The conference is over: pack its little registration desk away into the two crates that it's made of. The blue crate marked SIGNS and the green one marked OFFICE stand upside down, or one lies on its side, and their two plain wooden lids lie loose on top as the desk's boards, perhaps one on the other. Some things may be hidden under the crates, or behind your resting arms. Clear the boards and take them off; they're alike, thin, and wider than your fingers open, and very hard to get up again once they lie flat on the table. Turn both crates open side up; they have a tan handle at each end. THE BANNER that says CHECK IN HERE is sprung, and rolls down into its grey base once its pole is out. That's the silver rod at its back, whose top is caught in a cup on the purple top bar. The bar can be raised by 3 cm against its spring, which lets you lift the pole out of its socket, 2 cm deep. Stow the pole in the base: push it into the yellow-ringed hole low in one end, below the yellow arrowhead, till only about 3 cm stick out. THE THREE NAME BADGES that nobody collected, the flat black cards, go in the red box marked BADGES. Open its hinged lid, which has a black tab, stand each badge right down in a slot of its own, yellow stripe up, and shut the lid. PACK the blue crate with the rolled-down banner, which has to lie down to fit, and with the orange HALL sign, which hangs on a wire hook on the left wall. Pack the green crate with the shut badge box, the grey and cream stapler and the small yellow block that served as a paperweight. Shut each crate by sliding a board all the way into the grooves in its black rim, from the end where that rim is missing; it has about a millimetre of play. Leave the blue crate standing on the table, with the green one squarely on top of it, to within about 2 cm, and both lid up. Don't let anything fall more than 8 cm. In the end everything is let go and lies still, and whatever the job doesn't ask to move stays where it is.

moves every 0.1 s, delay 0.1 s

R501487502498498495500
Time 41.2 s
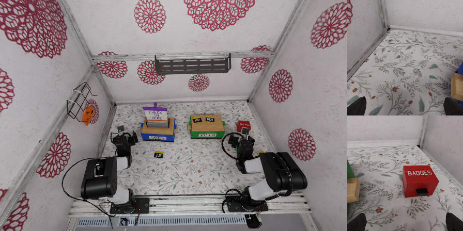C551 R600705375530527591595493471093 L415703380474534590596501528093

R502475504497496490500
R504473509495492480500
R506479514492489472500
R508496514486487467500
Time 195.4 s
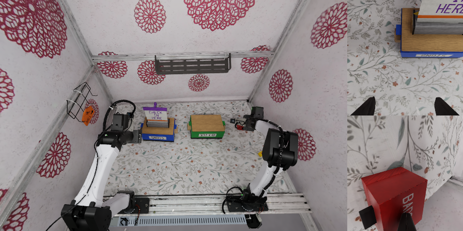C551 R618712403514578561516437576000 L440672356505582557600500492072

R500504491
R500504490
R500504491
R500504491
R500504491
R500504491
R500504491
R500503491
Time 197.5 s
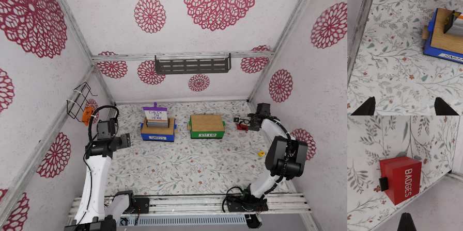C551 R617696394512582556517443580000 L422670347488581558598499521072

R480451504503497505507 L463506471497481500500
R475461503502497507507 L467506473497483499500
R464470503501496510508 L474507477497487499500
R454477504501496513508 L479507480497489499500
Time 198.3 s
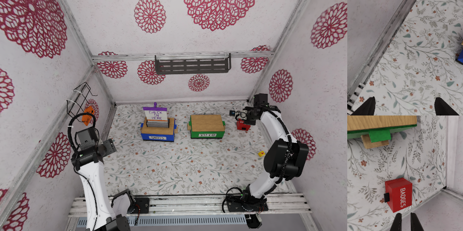C551 R600685393494586551520450585016 L405671336472581551588499548072

R450486509501496516500 L493505490498497499500
R459488510502497514500 L495505492498497499500
R459489510501497514508 L498505494
R458491510500497515508 L501505496
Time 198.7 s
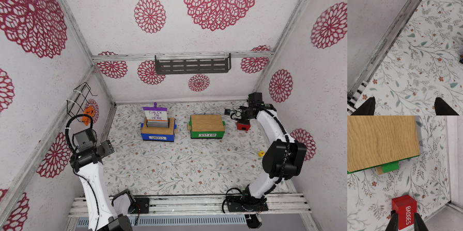C551 R588684392482585549522455587023 L403671335470581550586500551072

R450491510499496517500 L502505496
R458490510500497514500 L502505496
R458490510500497515508 L501505496
R456489510500497516508 L501505496
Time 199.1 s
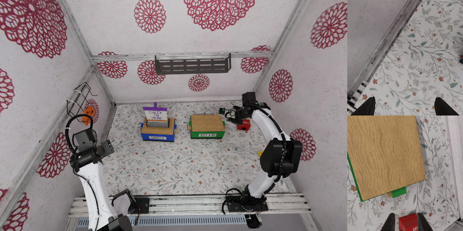C551 R577684392470584545523461589031 L403671335470581550586500551072

R448490510499496518505 L502505496
R457490510500496514500 L502505496
R456488510500496515508 L501505496
R455487511500496516508 L501505496
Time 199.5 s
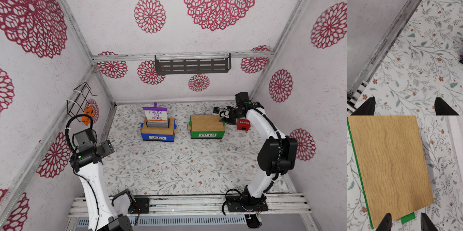C551 R565684392458582539524468592038 L403671335470581550586500551072

R448487511500495518505 L502505496
R456488511501496515500 L501505496
R456487511501497516508 L501505496
R454486512501497517508 L502505496
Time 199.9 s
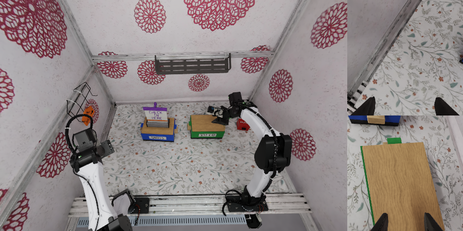C551 R553685391447578534523475594046 L403671335470581550586500551072

R447486512500495518500 L501505496
R455487511501496515500 L501505496
R455486511501496516508 L502505496
R453484511501496517508 L502505496
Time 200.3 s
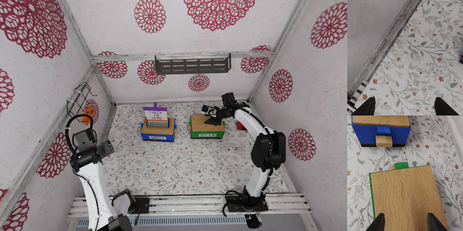C551 R541685392437572529522481596054 L403671335470581550586500551072

R446485510500495519500 L501505496
R455487510500495516500 L501505496
R454485510500495516508 L501505496
R453483511501495518508 L502505496
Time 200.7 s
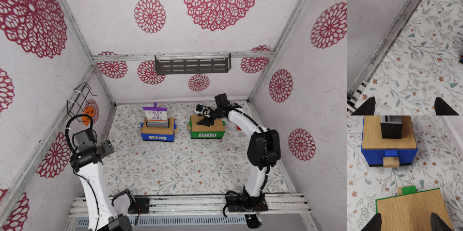C551 R530685392428565523521488597061 L403671335470581550586500551072

R445482510501494519505 L502505496
R454483508501495516500 L501504496
R454483508500495517508 L501503497
R452481509500495518508 L501503497
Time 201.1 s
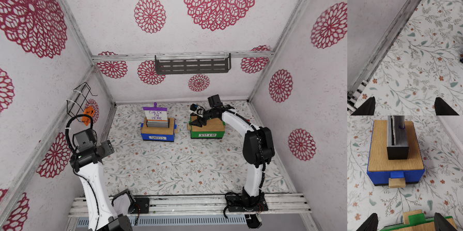C551 R516685392418555518518495598071 L403671334471582550586500551072

R446481509500494520500 L501503497
R454482507501495516500 L501503497
R454485507501495517507 L501503497
R455486508502495517507 L501503497
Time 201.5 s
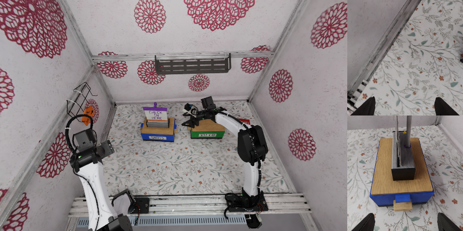C551 R504685392412545513514500599078 L403672334471582549586500551072

R454488508502495518500 L501502498
R464498506502495514500
R475501505503497511500
R485504505503498508500
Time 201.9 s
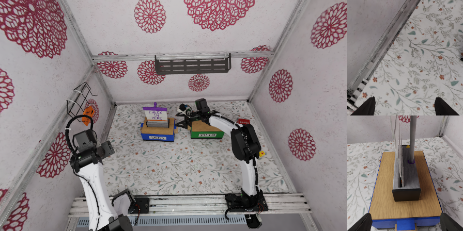C551 R496688393408537510512503599080 L403672334471582549586500551072

R489506504503498506500
R489507503503498505500
R490506502503498505500
R490505502503498504500
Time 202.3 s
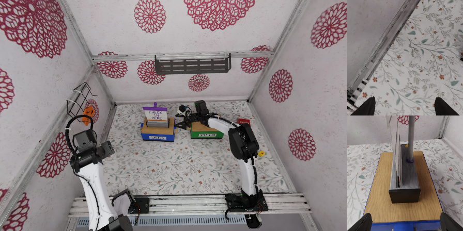C551 R496691394407535510512503599080 L403672334471582549586500551072

R490504502503498504500
R490505501502498504500
R490505501502498504500
R490503500502498504500
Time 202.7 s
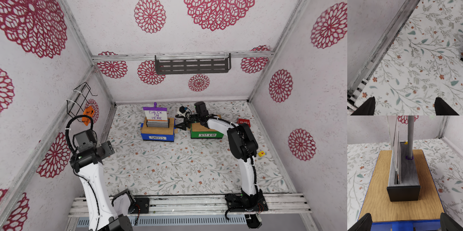C551 R495693394407534510512503599080 L403672334471582549586500551072

R490500500502498503500
R490498500502498503500
R490497500502497503500
R490497500502497503500
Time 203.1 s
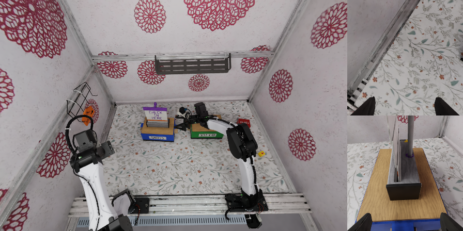C551 R495694394406534510512503599080 L403672334471582549586500551072

R491497501502498503500
R491496501503498503500
R491496501503498503500
R491496501503498503500
R491496501503498503500
R491496501503498503500
R492496501502498503500
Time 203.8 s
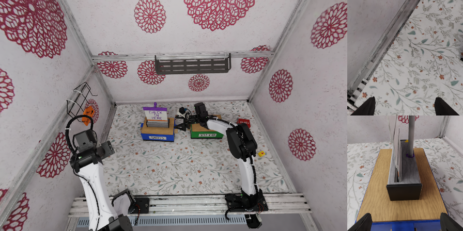C551 R494695394406533510511502599080 L403672334471582549586500551072

R494496501
R496494502
R498493503
R498493502
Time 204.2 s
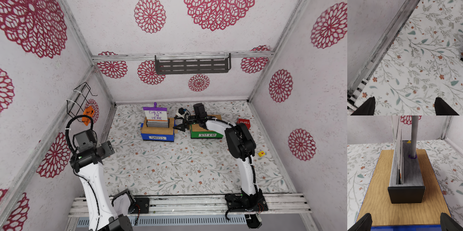C551 R493695393406532509510502599080 L403672334471582549586500551072

R498494502
R498494502
R498494502
R498494502
R498494502
R498495502
R499495502
R499495502
R499495502
R486499504
R463505506501498501500
R452510506
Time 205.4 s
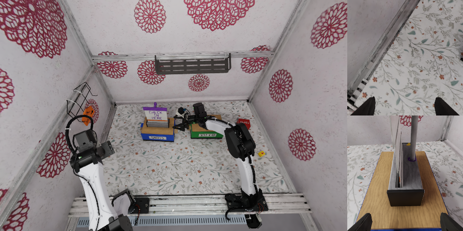C551 R490694395405531507508501600080 L403672334471582549586500551072

R465511503
R486507503
R501499508500504499500
R506497512501505499500
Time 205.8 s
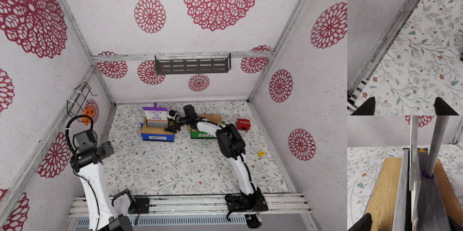C551 R479698392405531502503503600080 L403672334471582549586500551072

R506496511502505499500
R506497511501504499500
R506497510501504499500
R505497510501504499500
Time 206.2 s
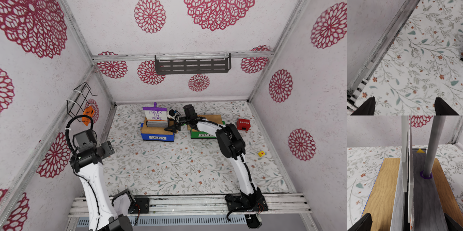C551 R479698392405530503504502600080 L403672334471582549586500551072

R506499509501504499500
R506499509501504499500
R506499509501504499500
R506499509501504499500
R506498509501504499500
R505498508501503499500
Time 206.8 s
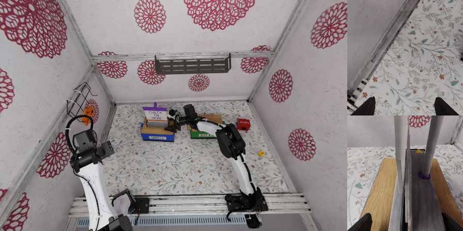C551 R479698393405531504505502600080 L403672334471582549586500551072

R503498506
R501498503
R501498503
R501499502
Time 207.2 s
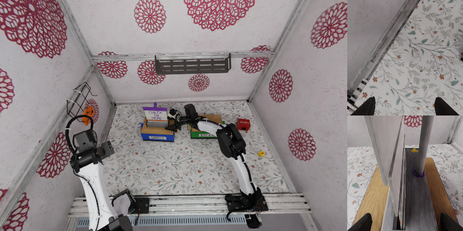C551 R480697394405531506506501600080 L403672334471582549586500551072

R501499502
R501499502
R501499502
R501499502
R501499502
R501499502
hold
R501500500500501500460
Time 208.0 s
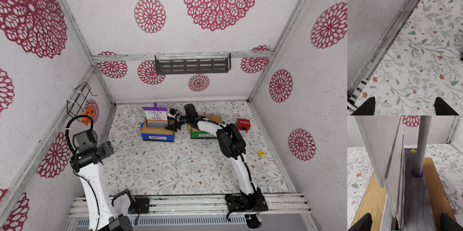C551 R480697395405531506507502600080 L403672334471582549586500551072

R501500500500500500460
R501500500500500500460
R500500500500500500460
R500500499500500500460
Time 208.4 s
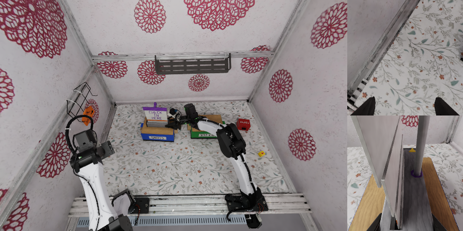C551 R480697395405531506507502600049 L403672334471582549586500551072

R500500499500500500460
R500490499
R500480499
R501471499
R501462499
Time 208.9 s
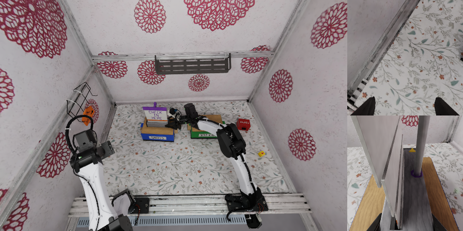C551 R480697395406533506507504600049 L403672334471582549586500551072

R501464499502500502490
R501466499504500503490
R500467498505500504490
R501467499505500504490
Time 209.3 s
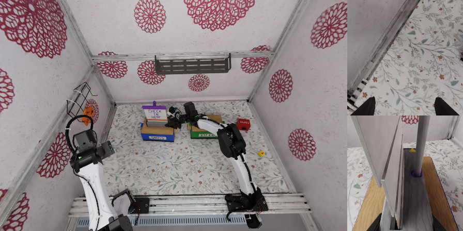C551 R480696395406535505508506600049 L403672334471582549586500551072

R500467498505500504490
R500467498505500504490
R501467499505500504490
R501467499505500504490
R500467498505500504490
R500467498505500504490
R501467499505500504490
R501467499505500504490
R500467498505500504490
R500467498505500504490
R500467498505500504490
R501467499505500504490
R501467499505500504490
R500468499506499504490
R499469498506499504490
R499469499506498505490
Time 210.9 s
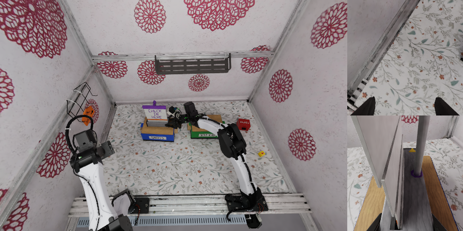C551 R480695395407536506509507599049 L403672334471582549586500551072

R499469499506498505490
R499469499506498505490
R499469499507498505490
R499469499506498505490
R499469499506498505490
R499457499506498505490
R499444498506498505490
R499432498507498505490
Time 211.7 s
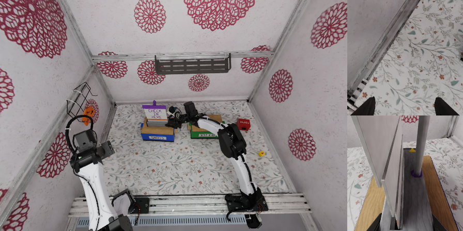C551 R481695395407537506509509599049 L403672334471582549586500551072

R499422498508498506490
R498427497510497507490
R497421493510498508490
R496420489509499507490
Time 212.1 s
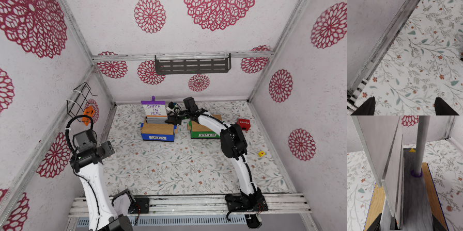C551 R481685396408538507511509599049 L403672334471582549586500551072

R490430476509505507490
R485438465509510507490
R481448459509511508490
R474453458510512509490
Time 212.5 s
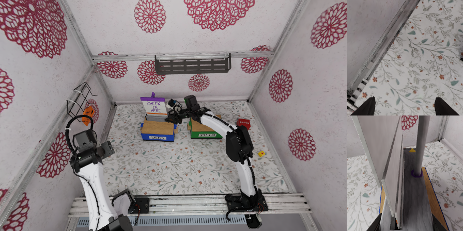C551 R480678387410542515521510597049 L403672334471582549586500551072

R473457464512515510490
R479459471512517510490
R481455473512519511490
R480449474513520512490
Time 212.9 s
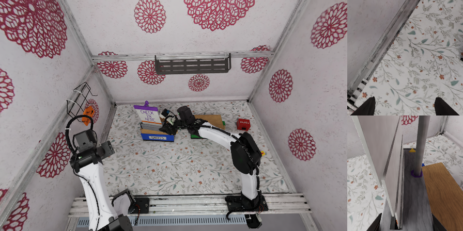C551 R474681373415546526534509594049 L403672334471582549586500551072

R481446475514520513490
R480445473514520514490
R481446473513521515490
R483447476512521515490
